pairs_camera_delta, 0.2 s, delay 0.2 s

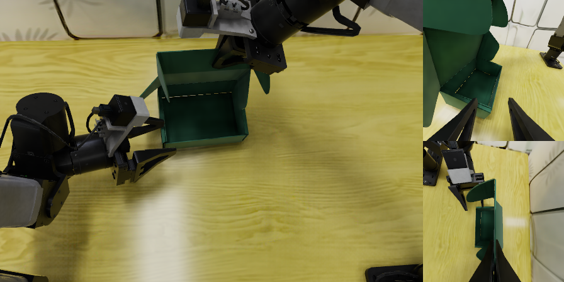R 12 -115 536, -61 32 73, -14 -94 30, 2. L -80 -5 607, 89 -20 42, 38 83 -42, 54. Camera 642, 6 -42 -91

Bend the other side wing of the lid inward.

R: position x=-1 y=+1 z=+2 rotation rx=-0.4 ry=+0.2 rz=-0.2 grip=-2 | L: position x=+6 y=-11 z=-6 rotation rx=+2.8 ry=-0.2 rz=-1.4 grip=+1
